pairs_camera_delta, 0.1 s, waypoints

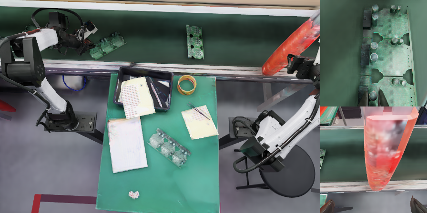R 485 -165 737, 6 -64 76, 100 7 -2, 92. L -323 -294 1047, 53 -10 84, 56 78 -26, 11. Camera 962, 0 -29 -96

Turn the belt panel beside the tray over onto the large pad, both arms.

R: position x=-12 y=+3 z=-5 rotation rx=+0.1 ry=-0.8 rz=-3.8 | L: position x=+0 y=-20 z=-31 rotation rx=+0.3 ry=+0.0 rz=+0.3 grip=-10
